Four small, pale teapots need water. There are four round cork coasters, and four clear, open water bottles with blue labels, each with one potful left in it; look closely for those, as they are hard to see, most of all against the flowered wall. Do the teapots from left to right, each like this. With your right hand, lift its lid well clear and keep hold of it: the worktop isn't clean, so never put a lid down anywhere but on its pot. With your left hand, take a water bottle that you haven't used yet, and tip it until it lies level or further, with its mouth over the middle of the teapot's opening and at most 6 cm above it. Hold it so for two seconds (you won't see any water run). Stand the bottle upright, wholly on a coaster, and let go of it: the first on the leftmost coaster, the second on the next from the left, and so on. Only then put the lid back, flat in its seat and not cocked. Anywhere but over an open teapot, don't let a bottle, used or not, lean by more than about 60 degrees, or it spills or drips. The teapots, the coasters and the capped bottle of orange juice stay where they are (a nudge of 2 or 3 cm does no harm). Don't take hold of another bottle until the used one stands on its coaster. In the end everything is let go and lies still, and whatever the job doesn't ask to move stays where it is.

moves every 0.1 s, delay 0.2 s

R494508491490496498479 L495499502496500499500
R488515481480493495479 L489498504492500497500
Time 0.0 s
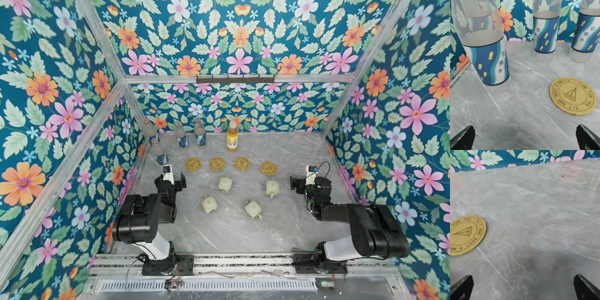C551 R595706374496547588600509499093 L433702377484530594599504515093

R475495485481488492489 L476466516499498498500
R465472493487484490500 L467433528508496498500
R450463495490480488500 L467421531514496500500
R440465491489478487500 L470426528515497501500
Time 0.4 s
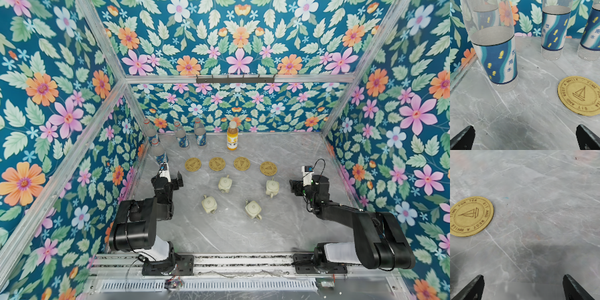C551 R590706371491558581600505507073 L428698379481533592598504518093

R432477483487476486500 L478461526508498500500
R431483479486476486500 L482485526502499499500
R432490475486477485500 L490497520
R432495474486478485500 L495499511
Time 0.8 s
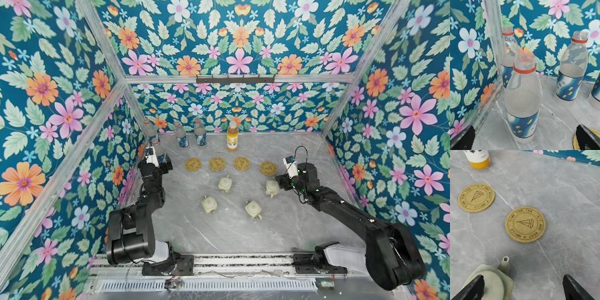C551 R567692370475564573594497534073 L417678388476519595597502524093

R433499472486478485500 L499493505
R435500471486479485500 L499489505503501500500
R435499470486479485500 L499488505504500500500
R435499469487479485500 L499488505504500500500
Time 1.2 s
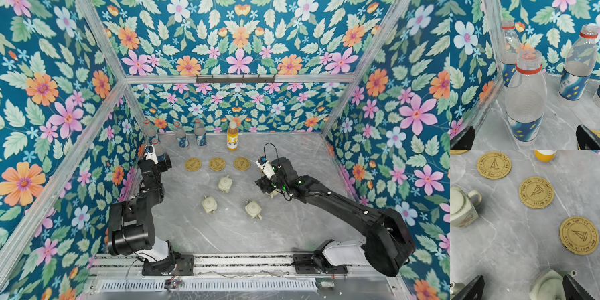C551 R540689362465575556579492561073 L416681391476523594597502524093

R437501466487479486500 L498489504503500500500
R439504464486479486500 L498491503
R437505465487480487500 L499495502
R435505466488480488500 L500498500
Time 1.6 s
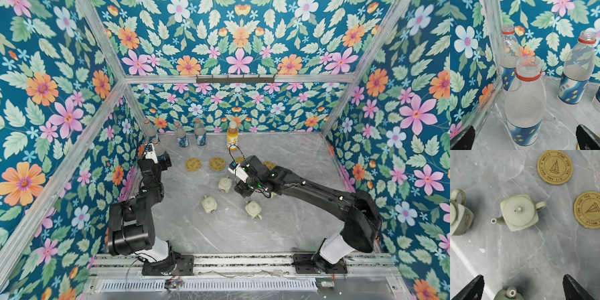C551 R514687353462585537560492579073 L416679392476521595597501524093

R440506469490482491500
R447507473491485493500
R464514481493489493500
R474519487494492493500
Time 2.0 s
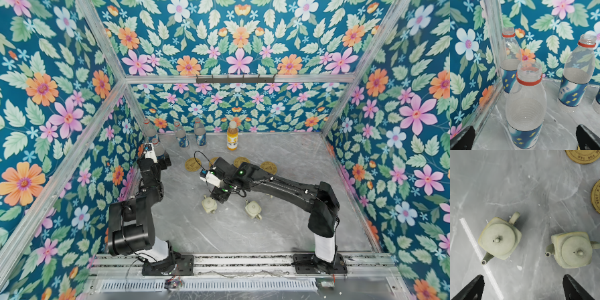C551 R489687344463590522542495591073 L416678392476521595597501524093

R490517491495495494500
R499510493496497495500
R504503494497498497500
R502498496
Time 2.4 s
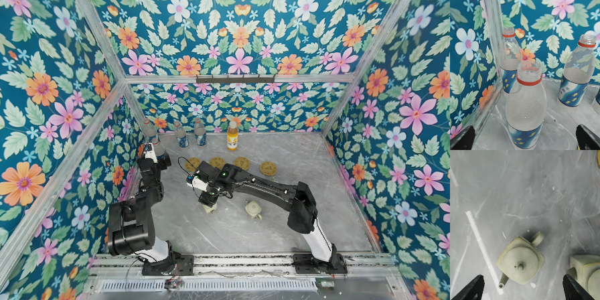C551 R480693341466593516535497594073 L416678392476521595597501524093

R501498496
R501498497
R501499497
R501501498
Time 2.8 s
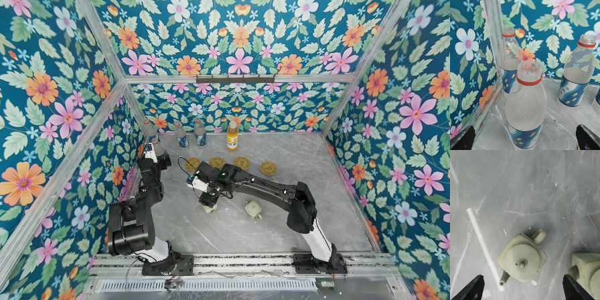C551 R480692341466593515534498594073 L416678392476521595597501524093

R501503498
R500502499
R500502500
hold
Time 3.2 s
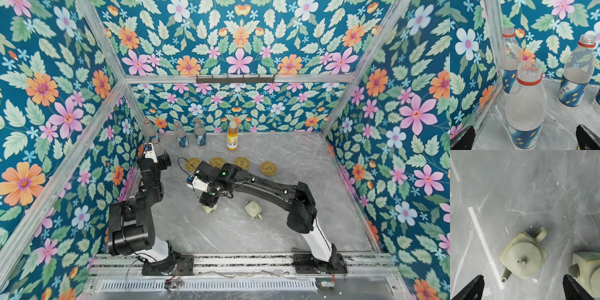C551 R481692340467593513534498594073 L416678392476521595597501524093

hold
hold
hold
R500507501500501499500
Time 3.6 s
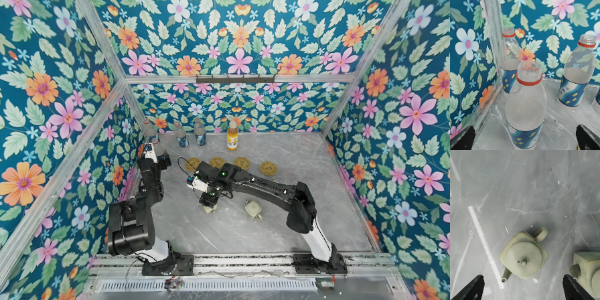C551 R481692340467593513533499594073 L416678392476521595597501524093

R501515500499501497500
R501524500498501495500
R502531500497501494500
R502530500498501494500
R503526500498501495500
R503518500499501497500
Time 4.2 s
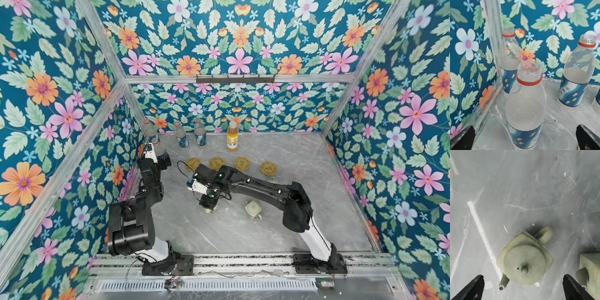C551 R481699340472595511533499594073 L416678392476521595597501524093

R502514501499501497500
R502511501
R502509501
R502505501
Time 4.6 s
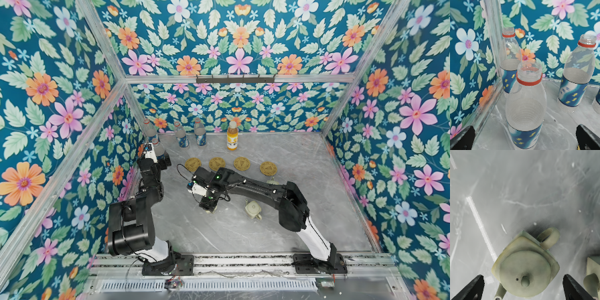C551 R481704340475596509533500594073 L416678392476521595597501524093

R502501501
R502500501
R502500501
R502500501
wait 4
R501500501500500500468
R501500501501500500468
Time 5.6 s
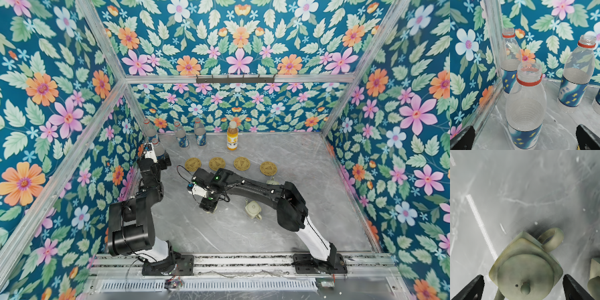C551 R481706340476597508533500594073 L416678392476521595597501524093

R500499501501500501484
R500499500500500501490
R500499500500500501490
R500499500500500500490
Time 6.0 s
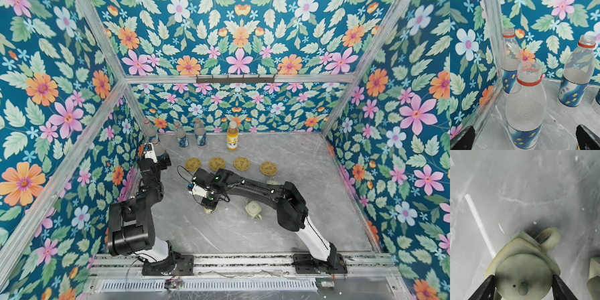C551 R481706340476597509533499594052 L416678392476521595597501524093

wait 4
R500491500501500502490
R499482501502500504490
R498470501503500506490
R497458501504501508490
R502447502505503510490
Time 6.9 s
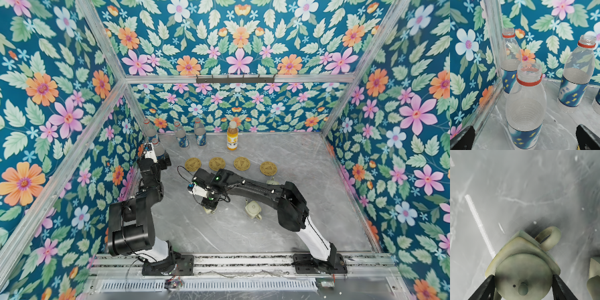C551 R482706340475596509533499594052 L416678392476521595597501524093

R508442502505505510490
R523449504502508507490 L496504514503500501500
R535460505500511504490 L493508528506500501500
R555476510497516499490 L490523541504500501500
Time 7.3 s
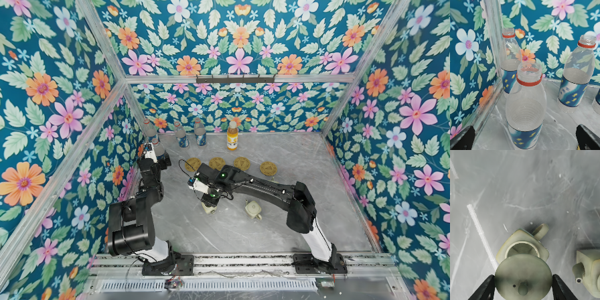C551 R482693340468594514536499593052 L416678392476520595597501524093

R567485514496519495490 L489531547501500500500
R572491514495520494490 L491523540
R571493514496520494490 L493515532502500501500
R560496510497516495490 L495504520503500501500
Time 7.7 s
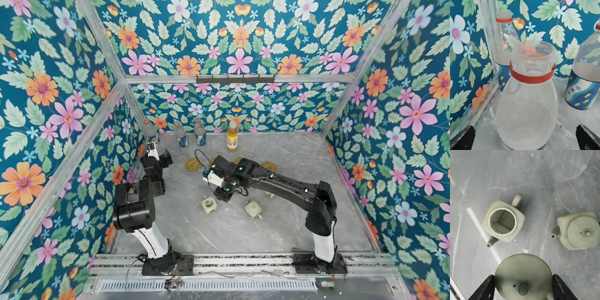C551 R499686343471594516549500587052 L413689402477522595597501524093

R548497508498513496490 L497499513503500501500
R528497504499508497490 L498497508
R513496502500504499490 L498499507
R505496500 L498500507
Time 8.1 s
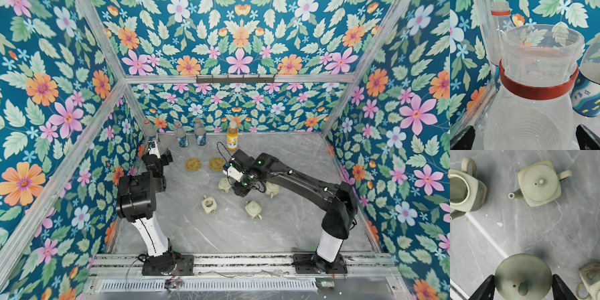C551 R517686347479596517564500577052 L412691407476521595597500524093

R504496500 L498501507
R503495500 L498502505
R503494500 L499502502
R502494501
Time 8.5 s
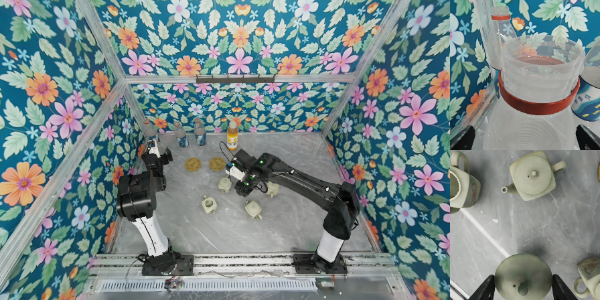C551 R519687347481597516565500576052 L412691408476519595597500524093

R502496501
R502499501
hold
hold
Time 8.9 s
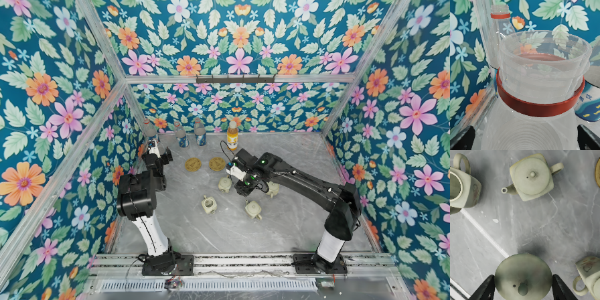C551 R519685347480596517565500576052 L412691408476519595597500524093

hold
hold
L500501500500500500460
L500501500500500500460
L500501500500500500472
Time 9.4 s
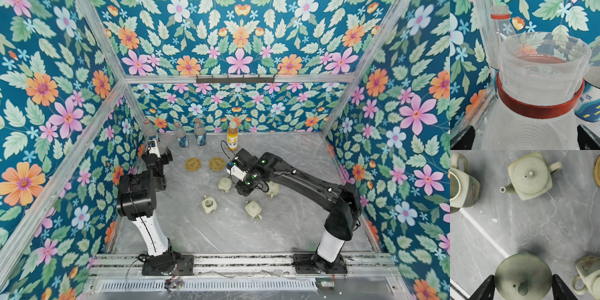C551 R520685347480597517566500576052 L412691409476519595597500524083

L500501500500500500485
L500501500500500500486
L500500500500500500486
L497488498501498501490
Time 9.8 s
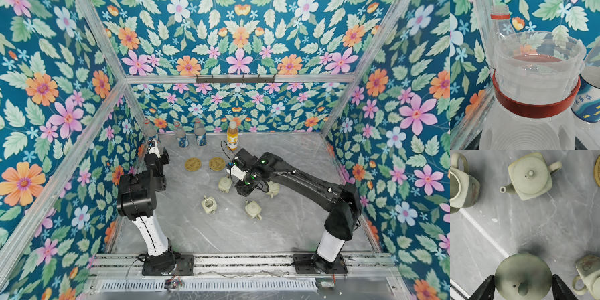C551 R520685347480597517566500576052 L412691409476519595597500524061

L494476497503496502490
L495466489503492505490
L496456482503488508490
L508456467499484511490
L523468455493483512490
